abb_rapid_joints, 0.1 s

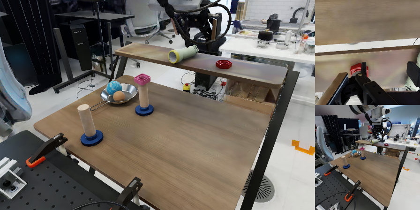R joints -20 32 18 -101 -18 148 10, 731 -46 210, 29 -3 -96, 4 100 -2, 63. Camera 185 -321 401, 65 53 -55, 61 -79 -4
MoveAbsJ [-19.7,31.9,17.8,-101.3,-17.8,148.1,10.2], vmax, fine, tool0;
g_MoveTo 63.4;

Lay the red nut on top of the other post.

MoveAbsJ [-21.0,37.8,18.5,-90.6,-15.9,143.2,6.4], vmax, fine, tool0;
g_MoveTo 64.1;
